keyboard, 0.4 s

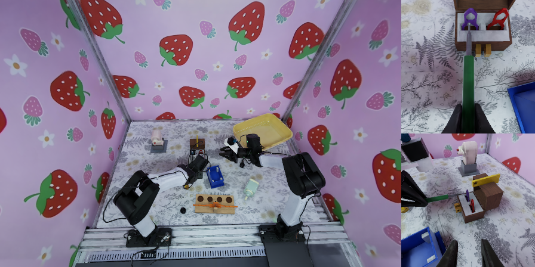R 123 791 522, -89 35 28, 30 0 95, 27. L -39 850 440, -1 81 58, 100 0 1, 13. Camera 911, 0 77 64, 100 0 0

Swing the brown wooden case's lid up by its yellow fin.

L> a5 f5 w10 e1 x13
